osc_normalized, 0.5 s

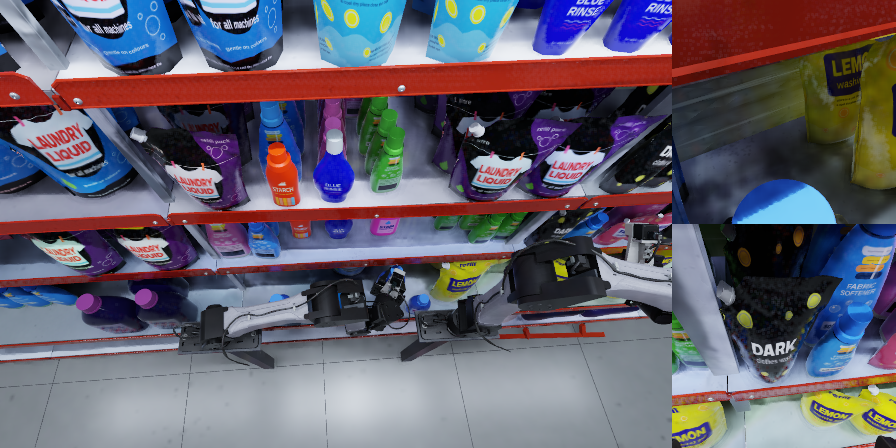R 101 -598 228, 81 -14 -57, -11 -99 8, 92. L 191 -193 -120, 87 -46 -17, -48 -88 -5, 40. Camera -164 21 941, 46 -3 -89, -5 -100 0

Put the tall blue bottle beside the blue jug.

[0.000, 0.000, 0.000, 0.000, 0.000, 0.000, -1.00, -0.001, 0.004, -0.011, 0.018, 0.005, -0.011, 1.00]
